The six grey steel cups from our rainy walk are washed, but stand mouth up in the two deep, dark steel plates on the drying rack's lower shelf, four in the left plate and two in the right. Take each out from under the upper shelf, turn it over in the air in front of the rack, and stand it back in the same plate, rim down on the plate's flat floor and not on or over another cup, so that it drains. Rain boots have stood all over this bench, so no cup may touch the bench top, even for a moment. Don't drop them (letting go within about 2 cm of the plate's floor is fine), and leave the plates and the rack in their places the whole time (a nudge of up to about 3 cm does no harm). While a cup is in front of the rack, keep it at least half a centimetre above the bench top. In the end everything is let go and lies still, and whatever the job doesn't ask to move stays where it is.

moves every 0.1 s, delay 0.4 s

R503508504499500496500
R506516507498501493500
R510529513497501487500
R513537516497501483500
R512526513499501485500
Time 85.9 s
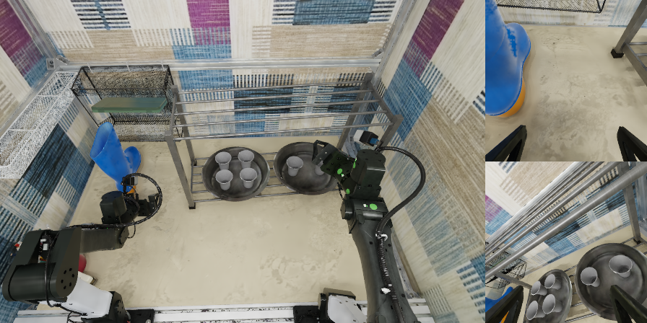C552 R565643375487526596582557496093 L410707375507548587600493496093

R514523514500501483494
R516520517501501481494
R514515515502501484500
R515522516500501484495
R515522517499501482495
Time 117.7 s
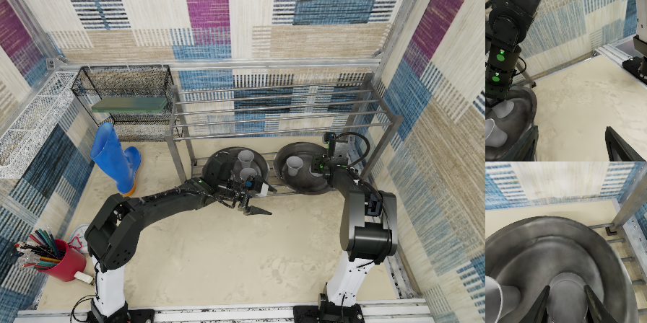C552 R577696408503565576600503493036 L525676349595528484476527407068

R502506500
R501505499
R501503498
R500503498
R500502499
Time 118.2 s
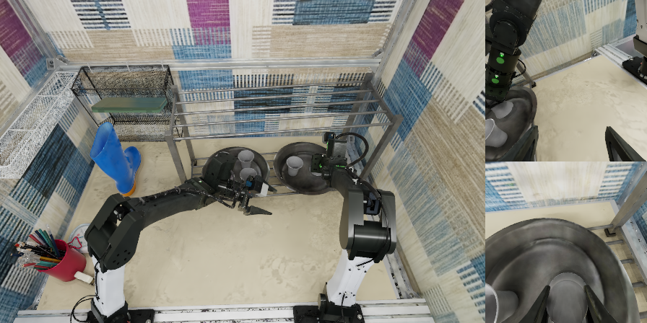C552 R577697409505564577600502491036 L525676349595528484476527407068

hold
hold
hold
R499504500
R499508500
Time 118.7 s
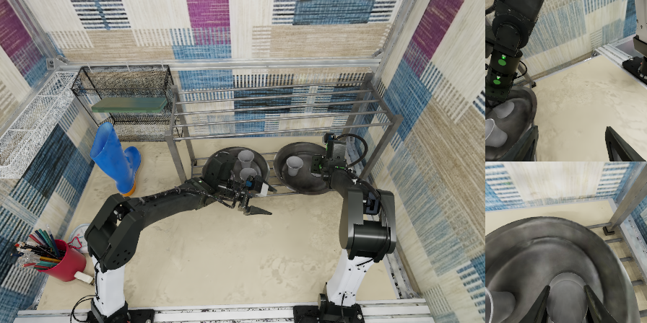C552 R577698409507564577599502490036 L525676349595528484476527407068

R499508500
R500505500
R499501500500500500539
R499498501500500500539
R499499500500500500524
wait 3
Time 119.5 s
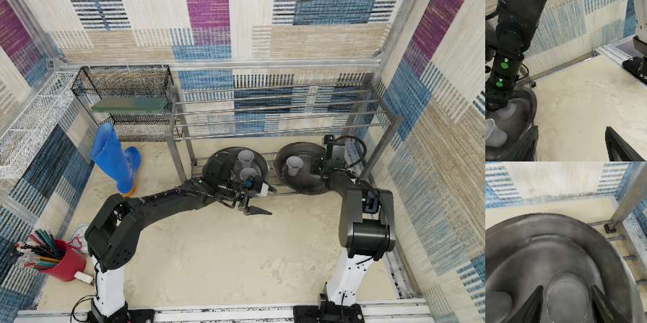C552 R577700409507564576599502490062 L525676349595528484476527407068

hold
R500477499503500500500
R500454498506500500500
R499444494507499499500
R499436491509498499500
R488443486509496499500
R477457481508493499500
R464474480505491499505
R457488481504491499505
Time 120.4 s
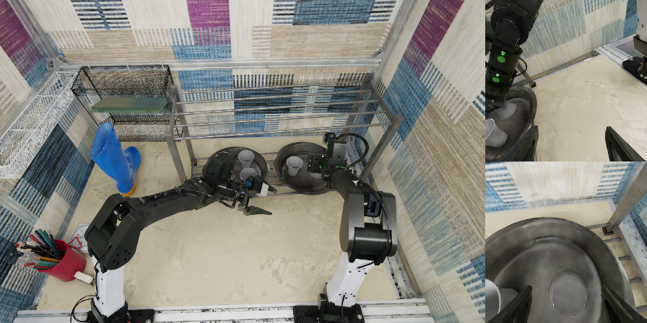C552 R577693407507563578599502490074 L525676349595528484476527407068

R468494488503493499500
R470492490505494500500
R471486491507495500500
R476482492508496500500
R482490497506497500500
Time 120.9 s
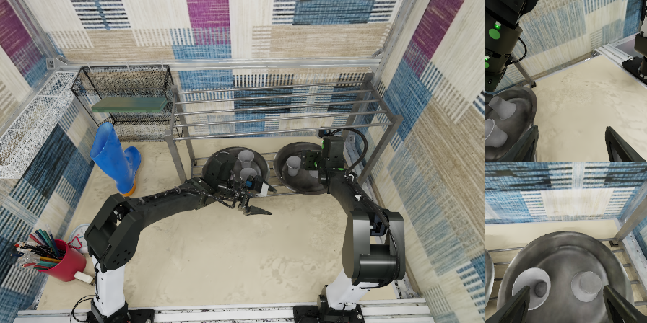C552 R565681402500556583600502499078 L525676349595528484476527407068

R494500502504499500500
R499509503
R498514503500499499500
R497516503
R497515503
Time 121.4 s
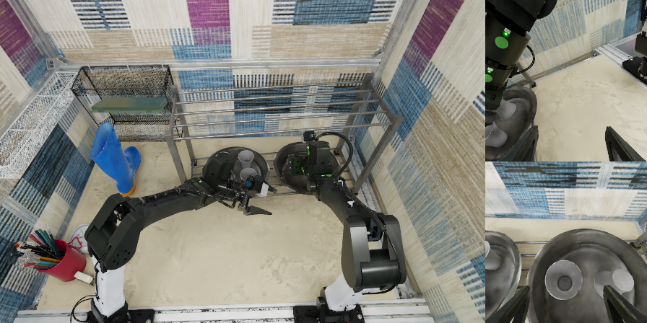C552 R554682400493554584600502507078 L525676349595528484476527407068

R498512502500499499500
R498510502
R499509502500499499500
R498509502
R499509501
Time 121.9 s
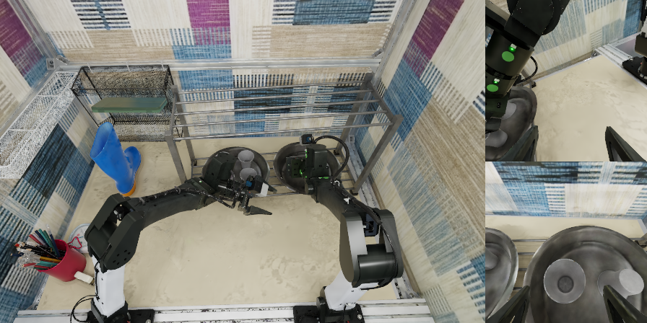C552 R553687400493554584600501507078 L525676349595528484476527407068

R499507500499498499500
R500505500
R500503500
R500503500
R500502500
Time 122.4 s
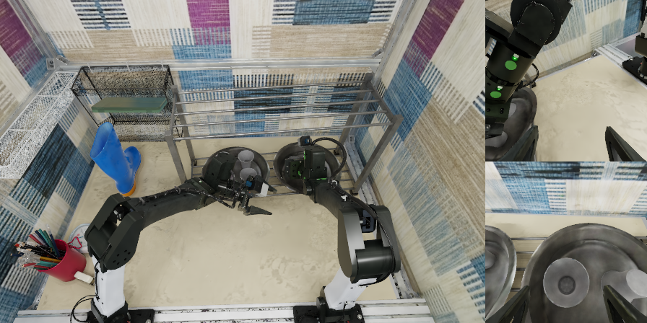C552 R553689401493555583600501508078 L525676349595528484476527407068

hold
hold
hold
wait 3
R501477498503500501500
R502454497505500501500
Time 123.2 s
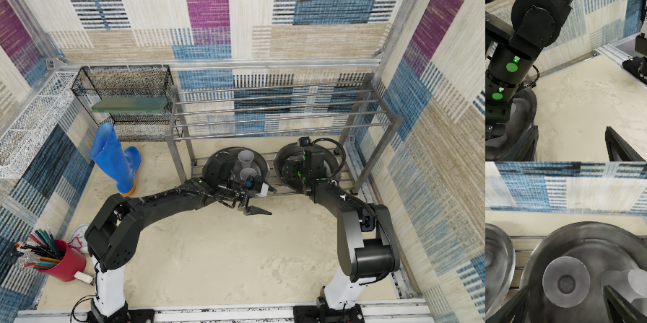C552 R553690401493555583600501508078 L525676349595528484476527407068

R505440491505500501500
R507428487506500500500
R505458493501500500500
R502498501494501499500
R498534508487501499500
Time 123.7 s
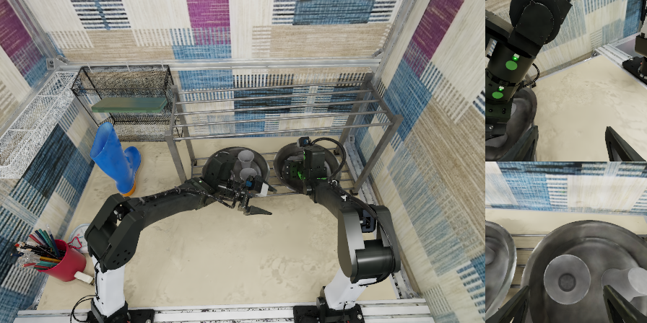C552 R552688400492556583600500509078 L525676349595528484476527407068

R498540507486501499500
R499535508490501499500
R498521510495501500500
R497513513498501500500
R497506512
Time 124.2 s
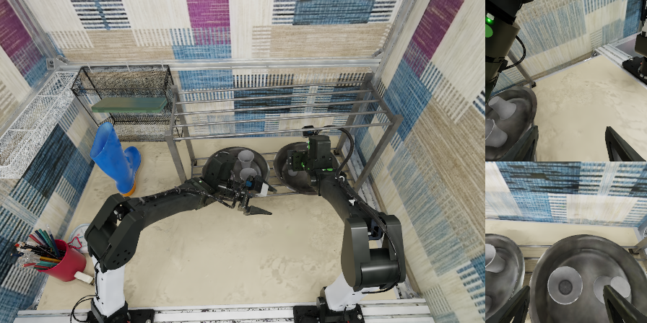C552 R553680401492557582600500509078 L525676349595528484476527407068

R497503511
R496500510
R496500511503501500500
R496502509
R497500507
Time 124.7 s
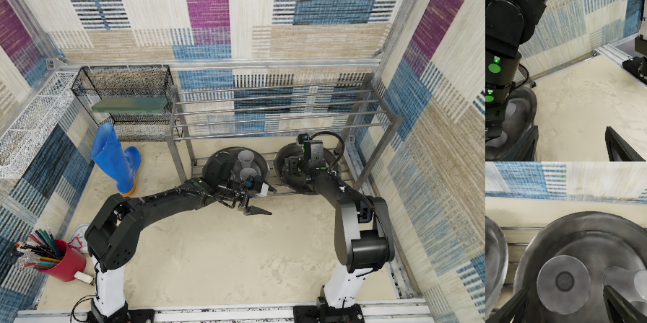C552 R553694403493566575600500509078 L525676349595528484476527407068

R498498508
R498498508
R498501509
R498502508
R498499507
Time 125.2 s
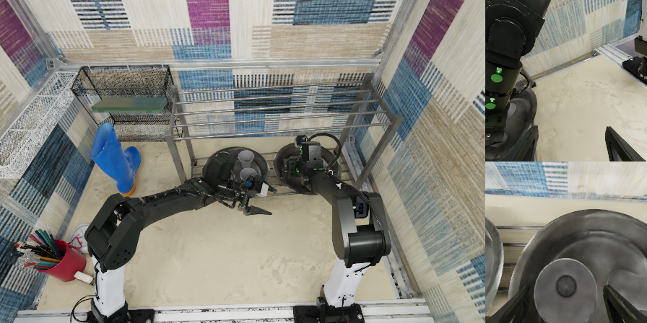C552 R552697405492566575600500510078 L525676349595528484476527407068

R498495506
R498494505
R498494504
R498494504
R498494504
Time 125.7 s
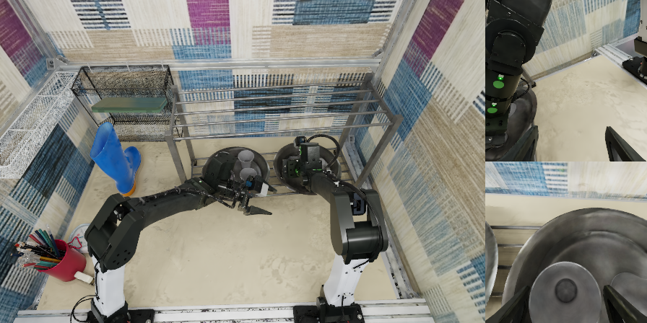C552 R552700406492566575600500510078 L525676349595528484476527407068

R499495503
R500495503
R501496503
R501497502
hold
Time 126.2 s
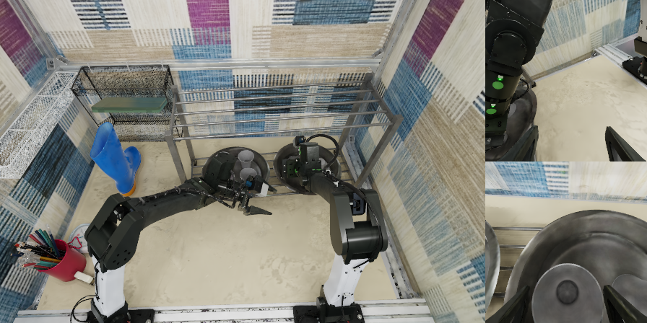C552 R552699406492565575599500510078 L525676349595528484476527407068

hold
hold
hold
R500501499499500500494
R500501499499500500494
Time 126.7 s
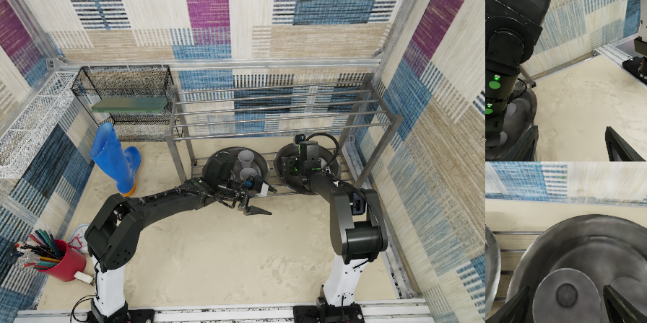C552 R552698407493564577600500509078 L525676349595528484476527407068

R500501499499500500488
R500501499499500500488
R500502499499500500488
R500502499499500500488
R500502499499500500488
R500502499499500500494
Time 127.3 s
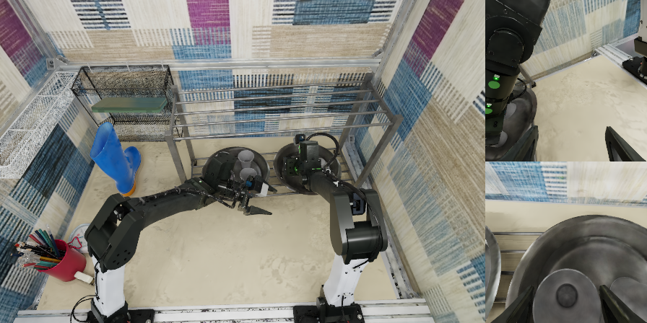C552 R552698408493564577600500509066 L525676349595528484476527407068

R500502499499500500494
R500502499499500500494
R500502499499500500504
R500502499
R500502499
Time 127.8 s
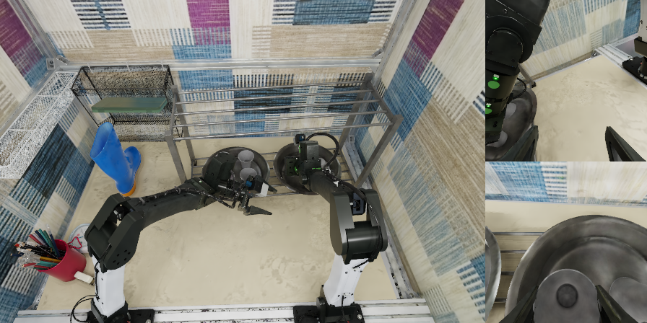C552 R552698408493564577600500509059 L525676349595528484476527407068

hold
R500502499
hold
R500502499
hold
hold
R500502499
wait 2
R500479498502500500500 L496487496499499499500
R500457498505500501500 L493474493497498498500
R500450495506499500500 L491474490491496499500
R500443494509498500500 L488475489485494500500
R498447491514493498500 L487482489479492502500
R496457487516489496500 L487490491475491503500
R493465479518484493500 L487492494473491504500
R491469475519480491500 L487491496473490504500
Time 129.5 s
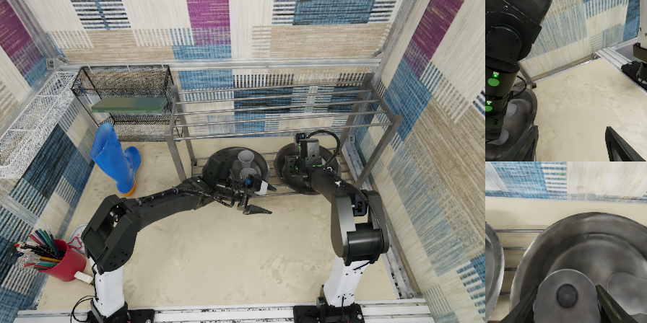C552 R552695406494567574600500508060 L524673348595526485478523405068

R488462476521477491500 L487488498473490504500
R486453477523475490500 L486489497473490504500
R485450476525475490500 L487491497472490504500
R483454473524474490500 L487493497472490504500
R481462470524474490500 L487494498471490504500
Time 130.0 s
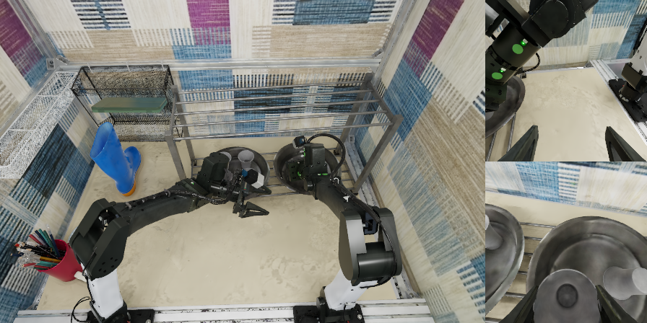C552 R550689398488562577598495519060 L521671345595526485485497401068

R480467468523474490500 L488494498471490504500
R480471466523475490500 L488493498471490504500
R479471465524475491500 L489493497471491504500
R479471465525475491500 L490494497471491503500
R478472464526475492500 L490494497471491503500
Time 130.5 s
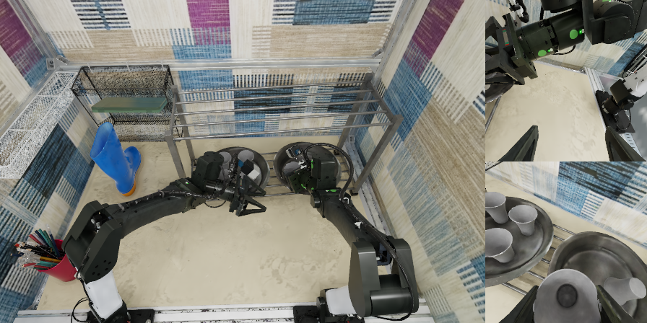C552 R545681387471551581588481543060 L518669346596527487497465406068

R477473463526475492500 L491494496471491503500
R477474462526475493500 L492492497472491502500
R477475461526475493500 L492492496472491502500
R477477460527476494500 L492493497472491502500
R478480461526477495500 L493493498473491502500
